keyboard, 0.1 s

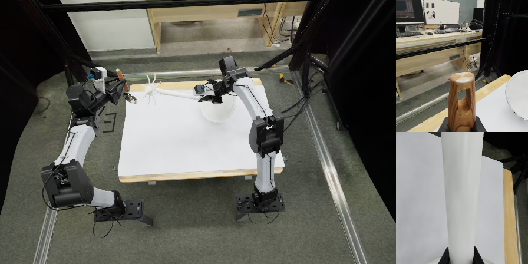R -6 778 579, -76 65 6, -20 -32 92, 19. L -322 661 584, 56 5 82, 83 -2 -56, 23. Camera 997, -2 88 47, 100 2 0

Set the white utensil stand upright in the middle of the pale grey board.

R> a2 f2 s1 k3 e1 j3 x19 L> x23
